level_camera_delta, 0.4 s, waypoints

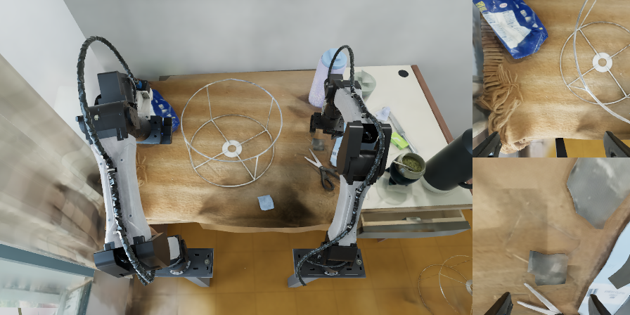R 298 856 554, 1 100 1, 98 -1 -18, 69. L -231 604 406, 2 87 49, 100 0 -3, 93. Camera 914, -2 88 48, 100 2 0

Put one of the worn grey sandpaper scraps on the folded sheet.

R494518500497498501501 L500500500
